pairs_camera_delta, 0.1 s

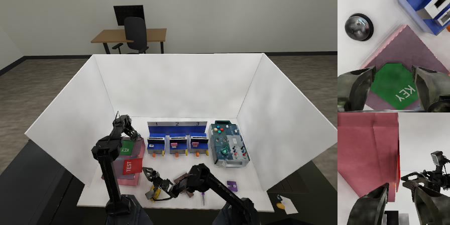R -155 361 895, -83 -40 40, -2 -69 -73, 30. L -262 185 1021, 4 70 72, 65 53 -54, 61. Camera 1010, -3 -69 -72

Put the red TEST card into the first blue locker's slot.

R: position x=+0 y=+0 z=+0 grip=-1 | L: position x=-2 y=-3 z=-3 rotation rx=+0.6 ry=-0.1 rz=+0.1 grip=+1
